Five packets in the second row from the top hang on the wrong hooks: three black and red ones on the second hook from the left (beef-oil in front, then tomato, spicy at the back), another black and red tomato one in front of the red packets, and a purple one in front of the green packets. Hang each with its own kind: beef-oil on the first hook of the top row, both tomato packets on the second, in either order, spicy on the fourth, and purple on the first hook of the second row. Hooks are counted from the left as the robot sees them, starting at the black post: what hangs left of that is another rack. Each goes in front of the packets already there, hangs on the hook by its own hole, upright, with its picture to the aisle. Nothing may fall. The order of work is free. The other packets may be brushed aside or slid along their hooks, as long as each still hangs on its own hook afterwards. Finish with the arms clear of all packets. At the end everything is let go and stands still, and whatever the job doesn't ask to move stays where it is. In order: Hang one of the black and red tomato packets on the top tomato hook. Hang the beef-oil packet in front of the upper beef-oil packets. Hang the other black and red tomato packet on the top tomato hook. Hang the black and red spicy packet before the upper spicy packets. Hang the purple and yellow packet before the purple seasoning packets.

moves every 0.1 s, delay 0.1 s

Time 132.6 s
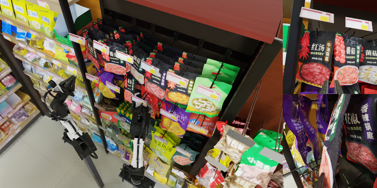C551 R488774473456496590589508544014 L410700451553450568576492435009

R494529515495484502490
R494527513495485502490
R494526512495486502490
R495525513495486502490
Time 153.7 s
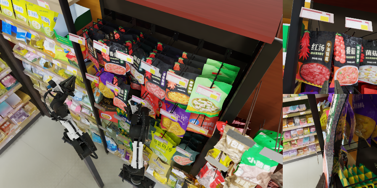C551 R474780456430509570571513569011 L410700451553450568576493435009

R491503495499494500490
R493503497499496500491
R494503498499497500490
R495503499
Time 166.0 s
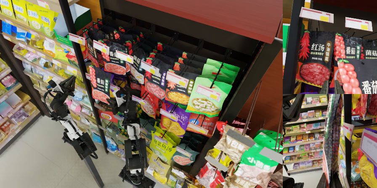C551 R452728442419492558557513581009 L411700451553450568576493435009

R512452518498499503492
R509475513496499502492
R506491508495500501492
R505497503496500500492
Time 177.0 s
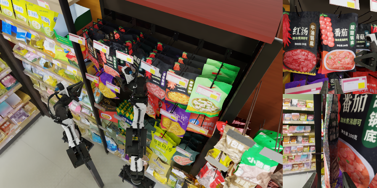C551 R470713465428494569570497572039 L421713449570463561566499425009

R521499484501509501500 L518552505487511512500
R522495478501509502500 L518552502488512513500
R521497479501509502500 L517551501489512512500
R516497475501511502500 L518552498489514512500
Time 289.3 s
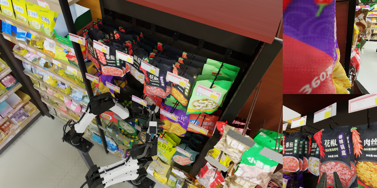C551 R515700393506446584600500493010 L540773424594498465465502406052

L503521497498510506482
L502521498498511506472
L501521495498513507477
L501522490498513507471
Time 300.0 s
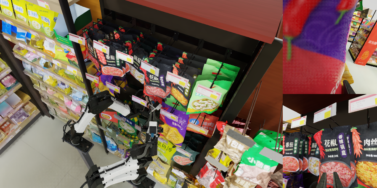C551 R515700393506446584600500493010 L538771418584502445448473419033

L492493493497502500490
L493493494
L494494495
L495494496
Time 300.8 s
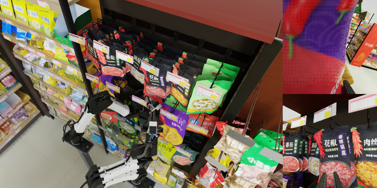C551 R515700393506446584600500493010 L537770417583502445448467421033

L498495498502501496490
L498495498503501496490
L498495498503501496490
L499495498503501496490
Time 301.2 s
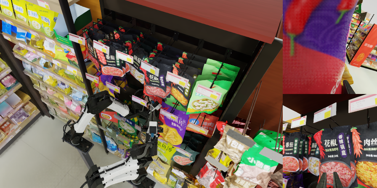C551 R515700393506446584600500493010 L537770417583502445449466421033

L499496498503501496490
L499496498503501496490
L499496498503501496490
L499495498503501496490
L499495498502501496490
L499495498502501496490
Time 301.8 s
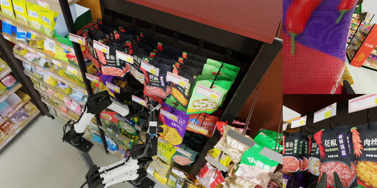C551 R515700393506446584600500493010 L537770417584502445449467421033

L499494498503501496490
L500494498503500496490
L500492499504499496490
L500491498504498496490
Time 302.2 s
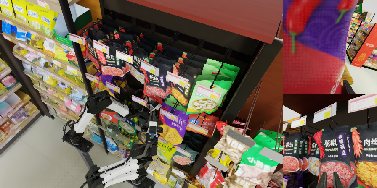C551 R515700393506446584600500493010 L537770418584502446449468420033

L500491498503499496490
L500491497502499497490
L501491497502500497490
L501491496501500497490
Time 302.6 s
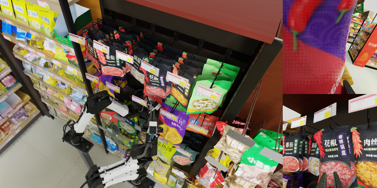C551 R515700393506446584600500493010 L536770418585503448451470418033

L501491496501501497490
L501491496501501497490
L501491496501501497490
L501491496501501497490
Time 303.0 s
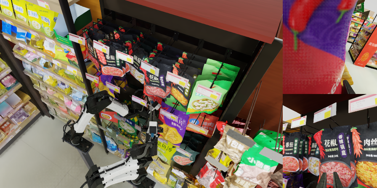C551 R515700393506446584600500493010 L536770418585503448451470418033

L501492497501501497490
L501492497501501497490
L501492497501501497490
L501492497501501497490
L501492497501501497490
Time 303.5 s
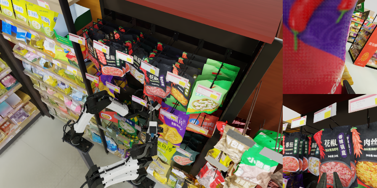C551 R515700393506446584600500493010 L536770418585504448451470418033

L501492497501501497490
L501492497501501497490
L501492497501501496490
L501492498501501496490
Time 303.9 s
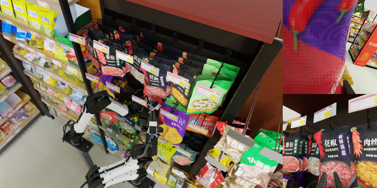C551 R515700393506446584600500493010 L536770418585504448451470418033

L501492498501501496490
L501492498501501496490
L501492498501501496490
L500492497501500496490
L499492496501500496490
L498491494501500496490
L497491493501500496490
L496490491501501496490
L495490489501501496490
L494489488501501496490
L493488487501501496490
L492487485501501496490
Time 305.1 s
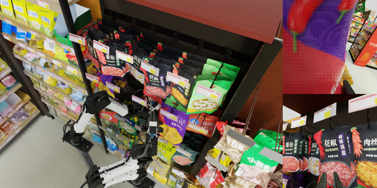C551 R515700393506446584600500493010 L536770418586505449453469417033

L491486484501502495490
L491485483501503495490
L491484483501504494490
L490483482502505493490
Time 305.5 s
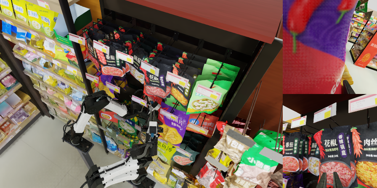C551 R515700393506446584600500493010 L535769417587507451456467417033

L490482481502505492490
L490481480502505492490
L489480479503506492490
L488479478503507491490
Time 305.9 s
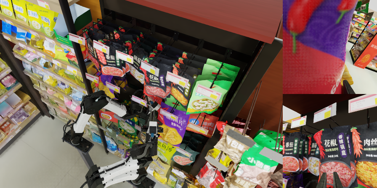C551 R515700393506446584600500493010 L535769416588508452458464417033

L488478477503508490490
L487477475504509489490
L486476474504510489490
L486476473504511488490
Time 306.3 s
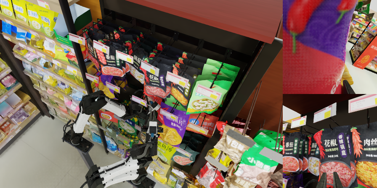C551 R515700393506446584600500493010 L534769415588509453460461417033

L486475473505511487490
L487476474506511486490
L487476475506511486490
L487476475507512486490
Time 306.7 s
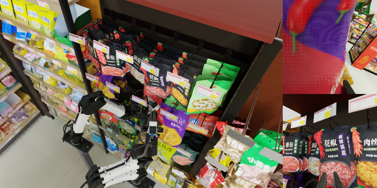C551 R515700393506446584600500493010 L534768415588509454461459418033

L487476475507512486490
L487477475507512486490
L488477475507512486490
L488477476507512486490
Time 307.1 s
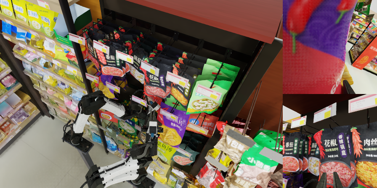C551 R515700393506446584600500493010 L534768415588509454461459418032

L488477476507512486490
L488477475507512486490
L488477476507512485490
L488477476507512486490
L488477476507512486490
L488477476507512486490
L488477476507512486490
L488477476507512486490
L500500500500500500490
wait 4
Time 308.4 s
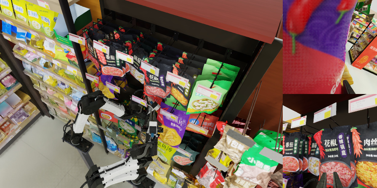C551 R515700393506446584600500493010 L533768415588510454461458418032

hold
L501500499
L501500500501501497490
L501501500502501497490
L502501501502501496490
L502502502503501495490
L503503502504501495490
L503504503504502494490
L504505503505502494490
L504505504505502493490
L505506504506502492490
L506507505507502492490
L506508506508503491490
L507508507509503489490
L508509508509503489490
L508509508509504488490
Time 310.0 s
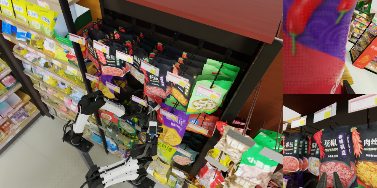C551 R515700393506446584600500493010 L534769415588510454461462416032

L508509508509504488490
L508509508509505488490
L507508508509504488490
L507508508509504489490
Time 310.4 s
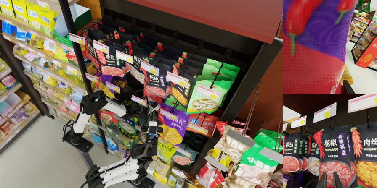C551 R515700393506446584600500493010 L535769417588508453458467415032

L507508507508504489490
L506508506507504490490
L505507505506504490490
L504507504505503491490
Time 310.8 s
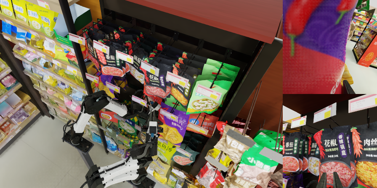C551 R515700393506446584600500493010 L536770418588507452456472415032

L503507502505503492490
L501507500505503492490
L500507498505503492490
L499507498505503492490
L499507496505503492490
L499507497505503492490
L499507497505503492490
L499507497505503492490
L499507497504503492490
L499507497504503492490
L499506497504503492490
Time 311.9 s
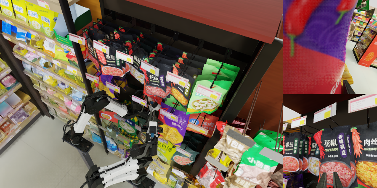C551 R515700393506446584600500493010 L537770418588506452455473415032

L498505497504503493490
L497503496503503495490
L498502498501502497490
hold
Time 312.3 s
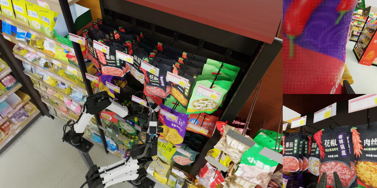C551 R515700393506446584600500493010 L536771417586503450451478415032

hold
L501502505498497500490
L502505508497495503490
L503510513495493506490
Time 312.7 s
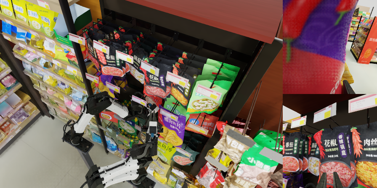C551 R515700393506446584600500493010 L535766411582497442442488419032

L504517522494491510490
L504518523494491510490
L503517520494492510490
L503517518495492510490
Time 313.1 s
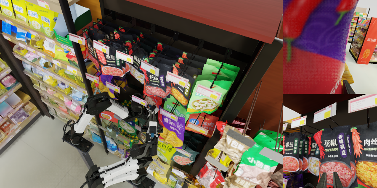C551 R515700393506446584600500493010 L535766412582497443443487418032

L503517513495494509490
L502516506496496508490
L502515505496497508490
L502514505497497507490
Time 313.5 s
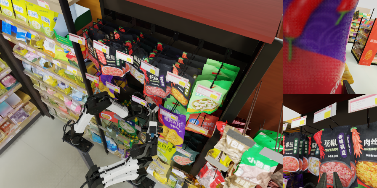C551 R515700393506446584600500493010 L536767414584498445446485417032

L501513505497497506490
L501511505497497505490
L502509505498497504490
L502506505498497503490
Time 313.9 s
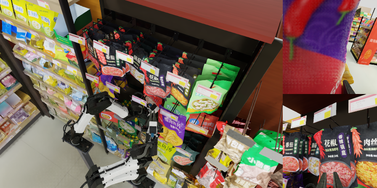C551 R515700393506446584600500493010 L535769414584500446447483417032

L502506504498497503490
L502505504498498503490
L502505504499498503490
L501504503499498502490
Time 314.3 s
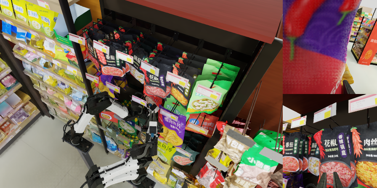C551 R515700393506446584600500493010 L536769414585500447448482417032

L501504503
L498494495502504496490
L496490488504507494490
L496490488504507494490
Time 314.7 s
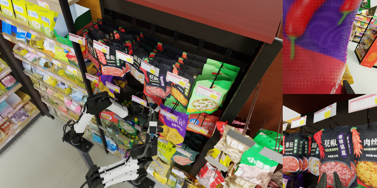C551 R515700393506446584600500493010 L537773418588505453456475414032

L495490487504507494490
L495489488504507494490
L494488487503506494490
L493486485503506494490
L493485484504506494490
L492484483504506494490
L491484484503506495490
L490484483503506495490
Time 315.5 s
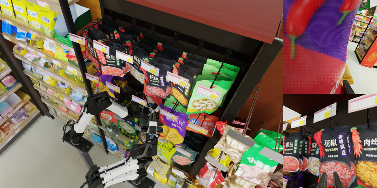C551 R515700393506446584600500493010 L537773418588504454456475414032

L489484481503506495490
L488484480503506495490
L488484479503506495490
L489484478503506496490
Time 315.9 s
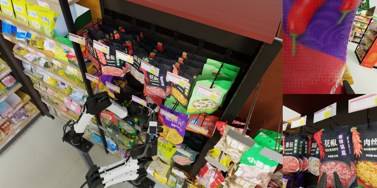C551 R515700393506446584600500493010 L536773417589504454456475413032

L489484479504506496490
L490485480504507496490
L491485481504507495490
L492485482504507495490
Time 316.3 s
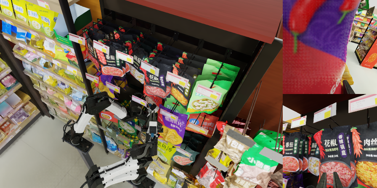C551 R515700393506446584600500493010 L535772417589504454457475413032

L492485482504507495490
L492485482504507495490
L493485482504507495490
L494486484504506495490
L496488487503506496490
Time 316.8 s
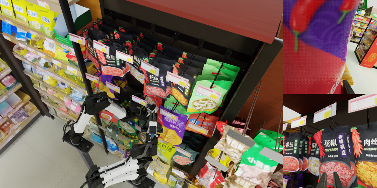C551 R515700393506446584600500493010 L534771415588504454456476414032

L497490489503505496490
L498492491502505497490
L499494492501504498490
L499495493501503498490
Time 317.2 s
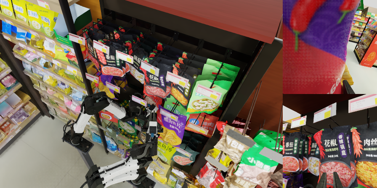C551 R515700393506446584600500493010 L533770414587503451453478414032

L500496494
L503496507499497499490
L504495518499493499490
L504495517499493499490
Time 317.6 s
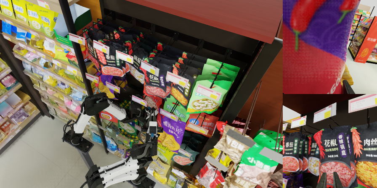C551 R515700393506446584600500493010 L532770408583503444446479418032

L504495514499494499490
L504496514499494499490
L504496512499495499490
L503496509500496499490
L503496505500497499490
L502496502
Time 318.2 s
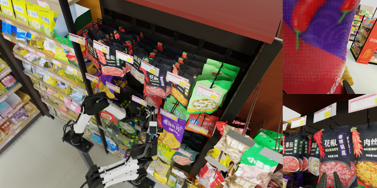C551 R515700393506446584600500493010 L533770411585503447449479416032

L502496500
L501496500
L501496499
L501496499
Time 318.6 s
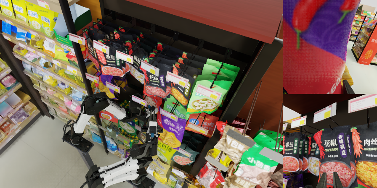C551 R515700393506446584600500493010 L533770411586503448450479416032

L501496499
L501496499
L501496499
L500497499
L500498499
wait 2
